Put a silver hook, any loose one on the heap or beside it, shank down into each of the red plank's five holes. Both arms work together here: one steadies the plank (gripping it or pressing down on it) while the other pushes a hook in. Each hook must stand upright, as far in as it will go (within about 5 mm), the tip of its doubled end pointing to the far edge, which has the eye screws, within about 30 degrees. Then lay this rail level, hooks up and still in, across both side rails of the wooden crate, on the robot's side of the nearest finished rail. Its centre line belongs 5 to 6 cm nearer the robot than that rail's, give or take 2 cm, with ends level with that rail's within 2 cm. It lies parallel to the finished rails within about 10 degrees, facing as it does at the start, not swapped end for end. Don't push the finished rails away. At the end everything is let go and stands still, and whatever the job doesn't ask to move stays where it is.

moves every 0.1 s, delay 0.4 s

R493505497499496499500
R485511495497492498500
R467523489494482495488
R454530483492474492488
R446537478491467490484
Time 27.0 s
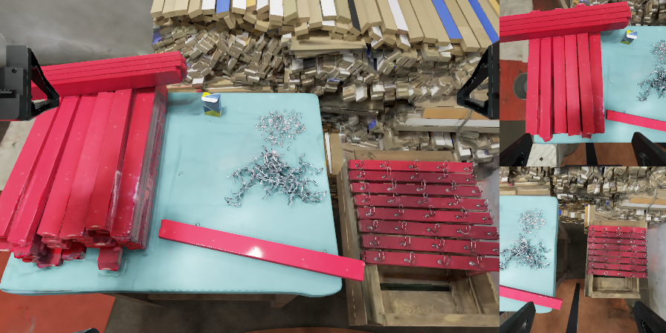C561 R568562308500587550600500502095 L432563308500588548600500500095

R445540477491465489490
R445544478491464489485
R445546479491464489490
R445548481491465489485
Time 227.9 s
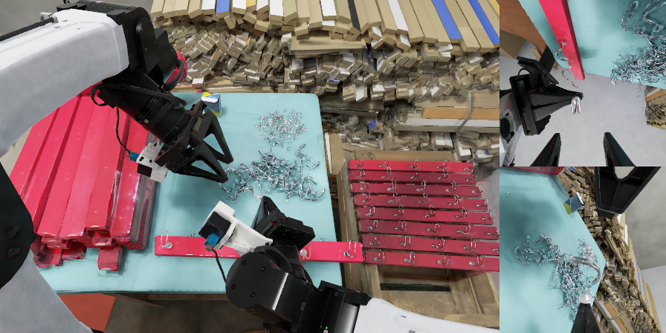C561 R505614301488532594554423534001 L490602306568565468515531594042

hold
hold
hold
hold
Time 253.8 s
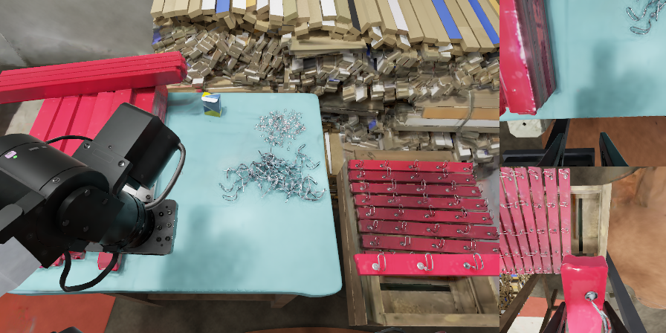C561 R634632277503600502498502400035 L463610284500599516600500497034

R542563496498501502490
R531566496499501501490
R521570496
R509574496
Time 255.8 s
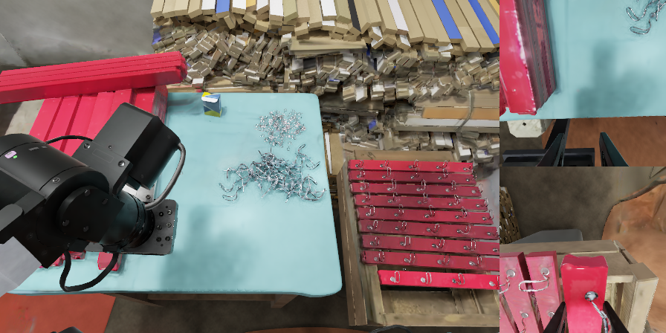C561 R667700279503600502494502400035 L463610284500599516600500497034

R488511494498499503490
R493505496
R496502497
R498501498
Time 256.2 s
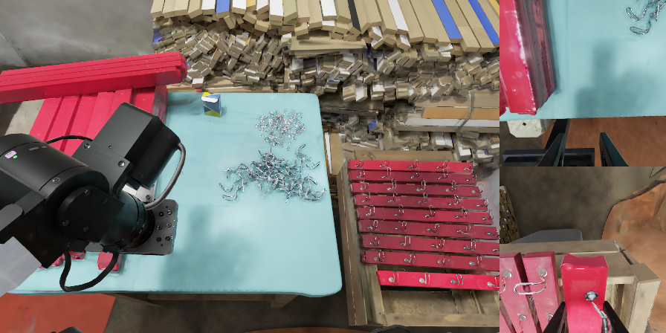C561 R665703278502600501494501400035 L463610284500599516600500497034

R498501498
hold
hold
hold
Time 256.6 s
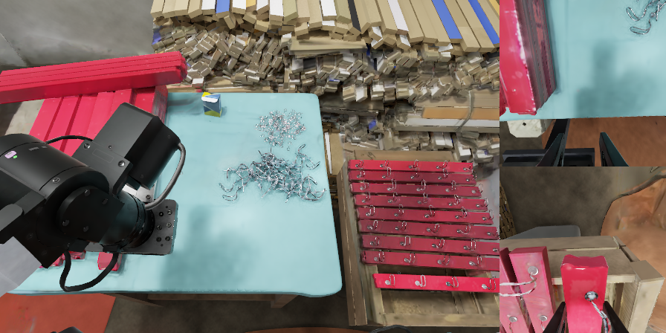C561 R663704278500600501495501400035 L463610284500599516600500497034

hold
R501501500
R501503501
R502506501
R503510502
R505512503
R507511504
R507509504
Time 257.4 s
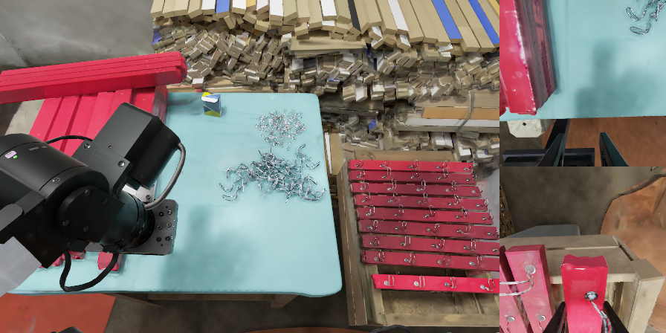C561 R662705277499600500495500400035 L463610284500599516600500497034

R507509504
R506507504
R506506503
R505504503
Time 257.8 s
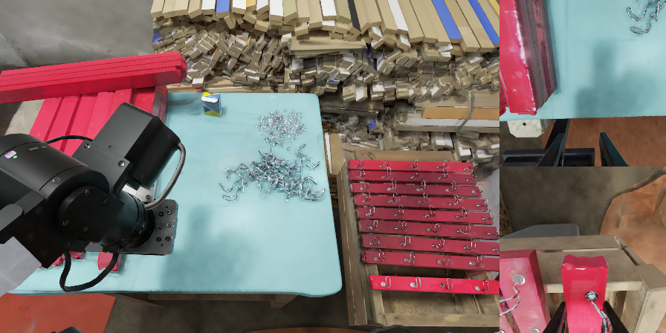C561 R662710277499600500495500400035 L463610284500599516600500497034

R505504503
R505504503
R505504503
R505503503500500499514
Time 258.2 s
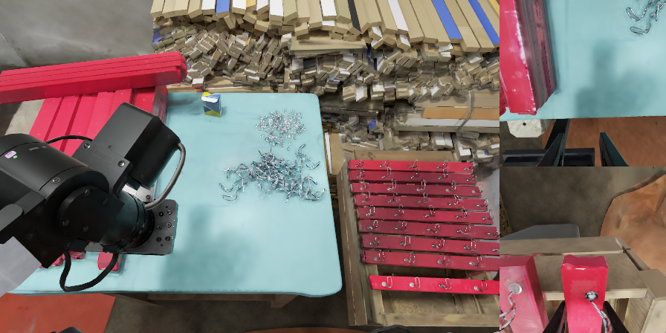C561 R663711278498600500495500400035 L463610284500599516600500497034

R505502503500500499512
R504499502500500498511
R502493501
R502479501
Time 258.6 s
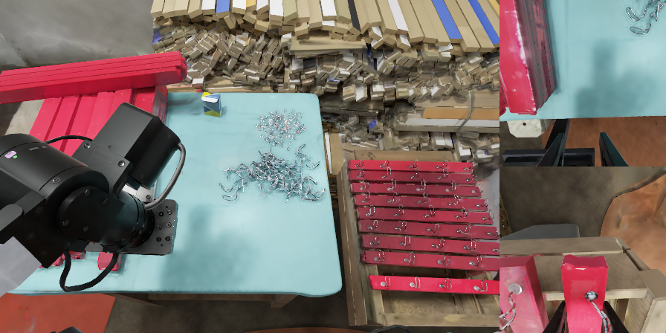C561 R663711278498600500495500400035 L463610284500599516600500497034

R503466501
R508445502
R519426505502500495500
R522417504502500494500
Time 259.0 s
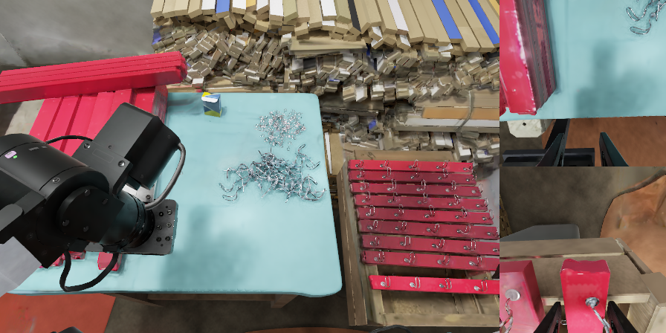C561 R661713277497600500495499400046 L463610284500599516600500497034

R518417502502500495500
R509432497
R502446493
R499465494
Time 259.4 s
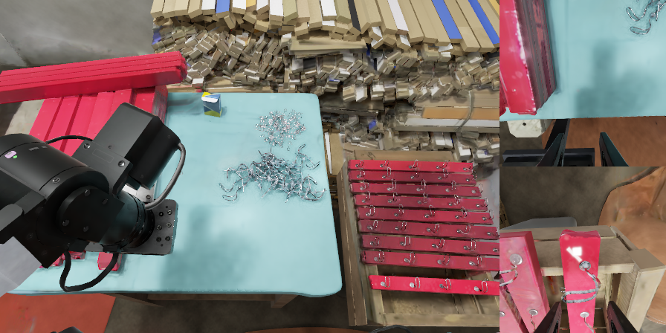C561 R661699277497600500495499400046 L463610284500599516600500497034

R498476496
R500482499
R502482500
R504482501
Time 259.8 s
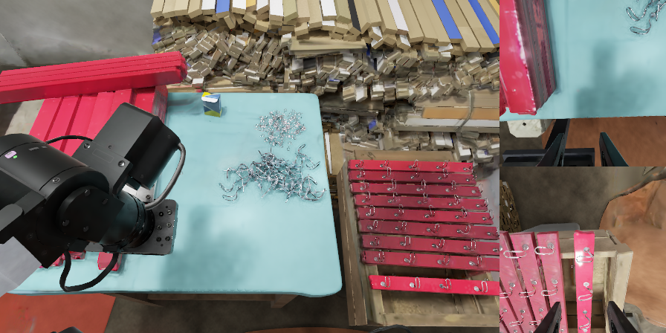C561 R664684276499600500494500400046 L463610284500599516600500497034

R505482501
R506483501
R506487501
R503494500
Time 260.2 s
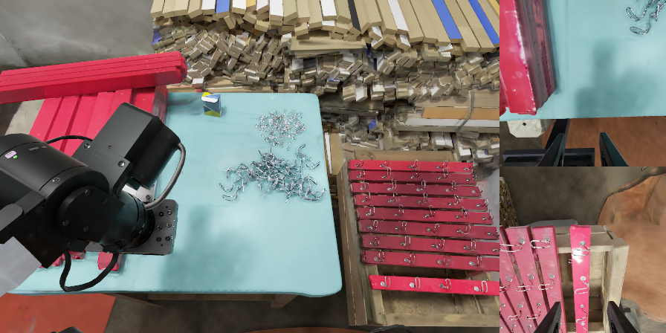C561 R662684276497600500495499400046 L463610284500599516600500497034

hold
R497503499
R498503500
R498503500
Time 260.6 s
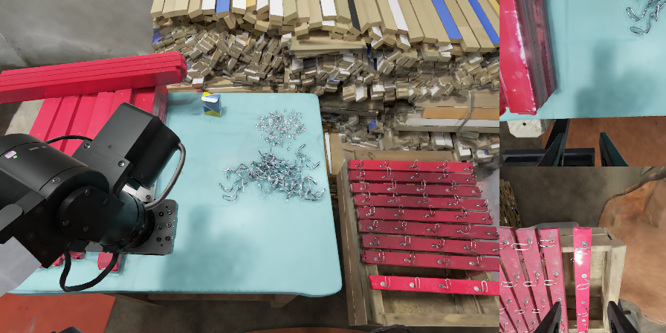C561 R664679276500600501495501400046 L463610284500599516600500497034

R499503500
R499503500
R499503500
R499503500
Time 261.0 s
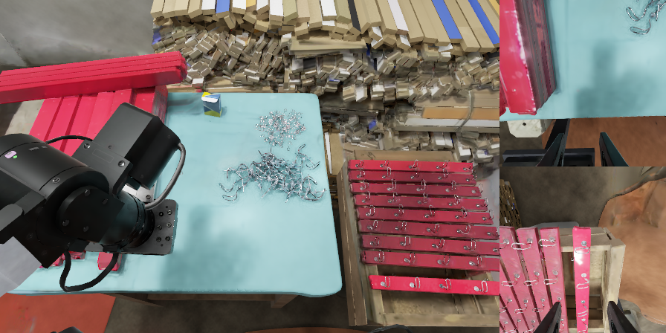C561 R664679276499600501495501400046 L463610284500599516600500497034

R500502500
R500502500
R499502500
R500502500
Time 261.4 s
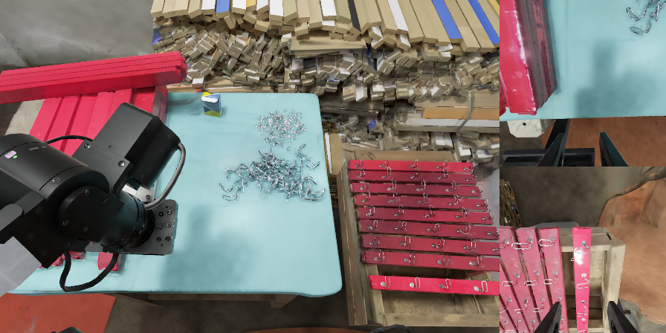C561 R664679276499600501495501400046 L463610284500599516600500497034

R500502500
R500502500
R500502500
R500502500
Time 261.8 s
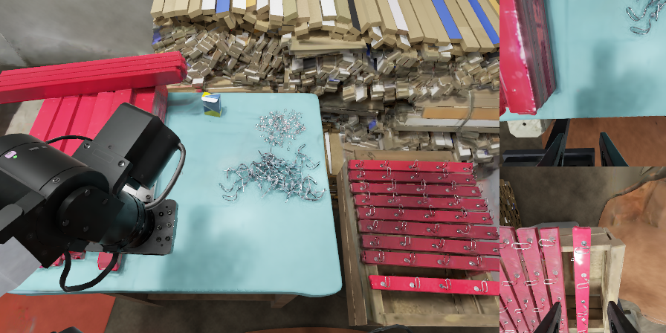C561 R664679276499600501495501400046 L463610284500599516600500497034

R500502500
R500502500
hold
hold
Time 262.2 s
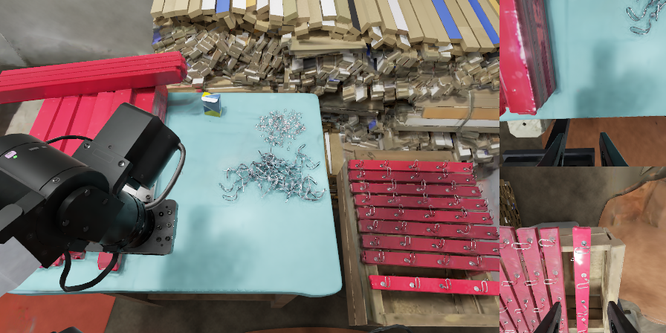C561 R664679276499600501495501400046 L463610284500599516600500497034

done
